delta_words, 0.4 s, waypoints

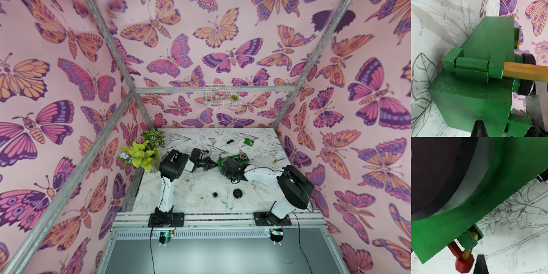R 133 848 384, -23 89 40, 83 39 -40, 0. L 80 844 446, 97 26 2, 26 -97 0, 0. Camera 889, 0 76 65, 100 0 0

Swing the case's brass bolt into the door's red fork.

R left 10 up 11 away 8 tipaway 2 tipleft 2 L right 1 up 1 tipaway 0
